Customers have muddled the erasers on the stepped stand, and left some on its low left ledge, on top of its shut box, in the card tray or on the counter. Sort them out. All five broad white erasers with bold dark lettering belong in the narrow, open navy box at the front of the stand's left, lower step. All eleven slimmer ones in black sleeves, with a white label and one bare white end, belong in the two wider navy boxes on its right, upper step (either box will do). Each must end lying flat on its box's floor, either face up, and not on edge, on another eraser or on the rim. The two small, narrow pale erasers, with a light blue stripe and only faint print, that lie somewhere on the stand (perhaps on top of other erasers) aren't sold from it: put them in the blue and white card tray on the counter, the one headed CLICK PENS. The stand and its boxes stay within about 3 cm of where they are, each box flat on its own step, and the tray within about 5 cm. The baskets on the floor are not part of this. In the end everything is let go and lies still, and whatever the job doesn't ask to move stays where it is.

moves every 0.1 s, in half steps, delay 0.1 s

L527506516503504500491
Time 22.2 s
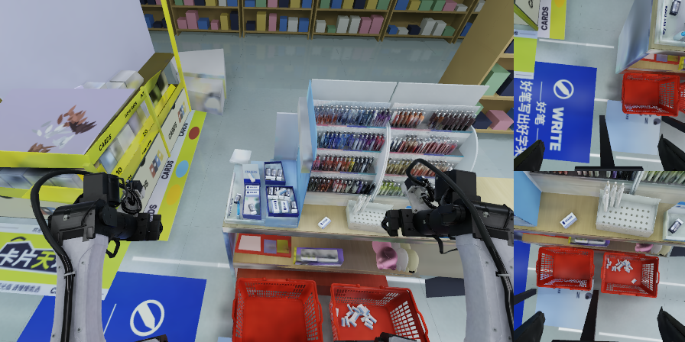C547 R601649336498587548600502502092 L425652334500590543600500500092

L555512533506508500491
L590520554510510499486
L610524565513510496490
L620530573513508496488
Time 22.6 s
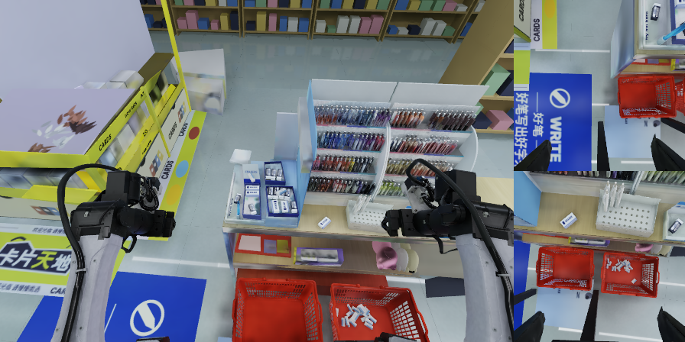C547 R601649336498587548600502502092 L437653341505588548600500490078

L620534573511506497492
L620534573511506497491
L619532574511506497494
L619532574511506497492
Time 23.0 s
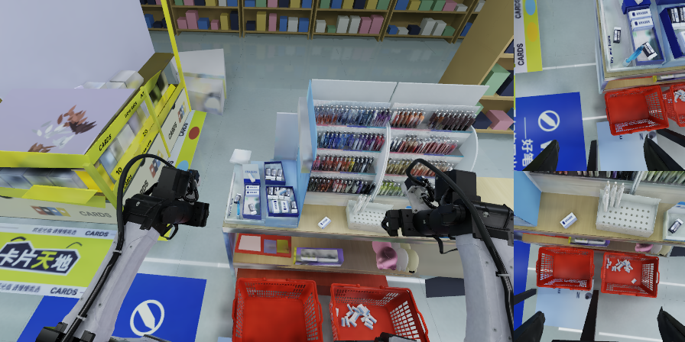C547 R601649336498587548600502502092 L460658354512583554598499479067

L620532575513508499494
L621524580516510499500
L624512582518510499500
L610500577520510497500
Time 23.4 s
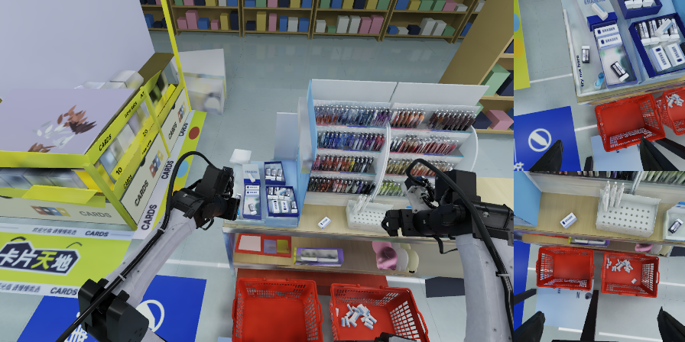C547 R601649336498587548600502502092 L482667365518581556596500471061

L596496568518508496500
L556486545514504497500
L527480527511500497500
L508472517508498497500
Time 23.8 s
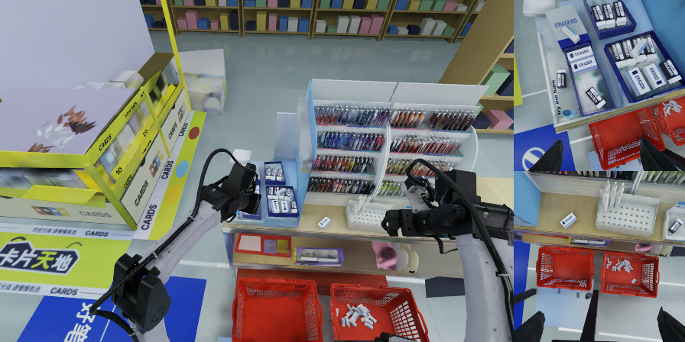C547 R601649336498587548600502502092 L496671373521578559594501465061

L506470517508498497500
L507472516508498497500
L504480513507498499500
L503488508
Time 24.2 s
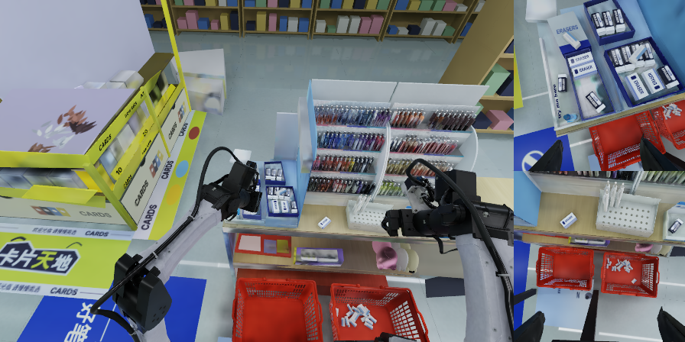C547 R601649336498587548600502502092 L496668375521576561594501465061

L504492507
L504494504
L503496503
hold
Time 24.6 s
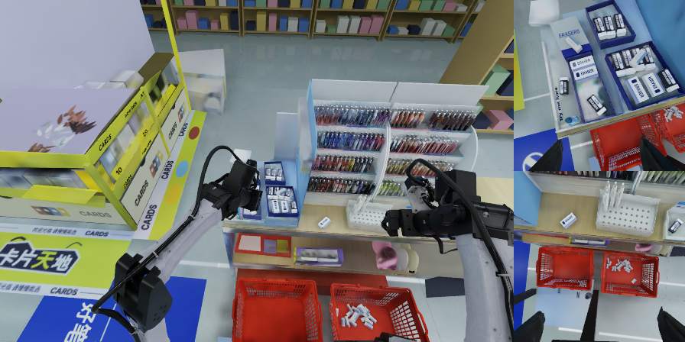C547 R601649336498587548600502502092 L496667375521575562594502466061

hold
hold
hold
R489520517501508501491 L506512506500492497493
R479542535503516503491 L510526510500482497493
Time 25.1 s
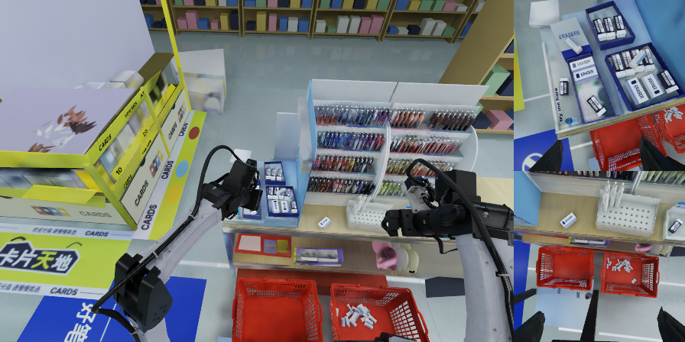C547 R601650337497587548600502502090 L497667376521575563594501466060

R463570556503528506487 L514546517499470496490
R456586566506540509491 L513564521496458496492
R453598572504550510488 L508572525496450496490
R457604573503556511491 L506570528499446496493
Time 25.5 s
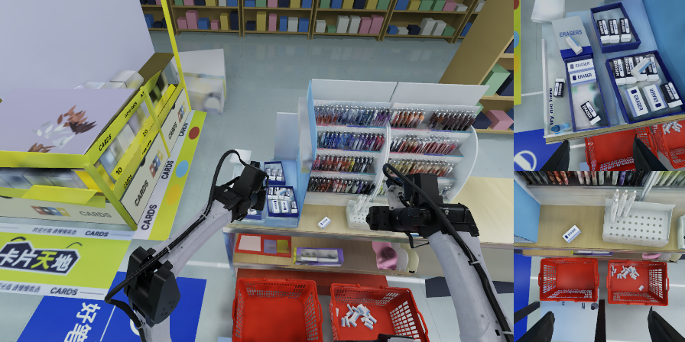C547 R594662347500585552600504494073 L501674379514575565598499479048

R460608576503558511490 L503556531503444494493
R460610576504558510494 L500550531504442493495
R460608576504558510492 L480546534504440493493
R459608578506558509494 L460550531503440494495
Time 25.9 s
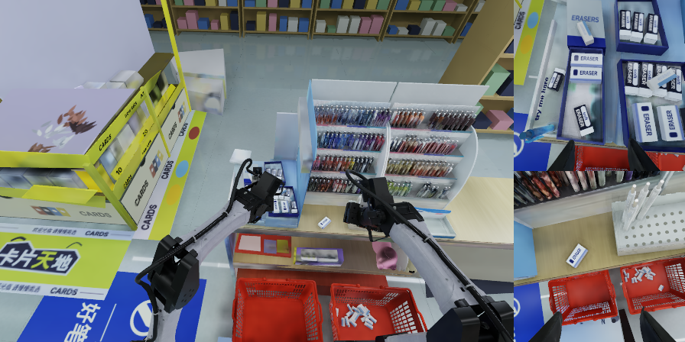C547 R585680361507585553595510472061 L504685384499575566600497504040

R460606579506560509493 L449544525501446496494
R459606578507560507495 L450536518503452497500
R466588571510556507493 L460528514501468499494
R470558572516552507495 L467526513501478501500
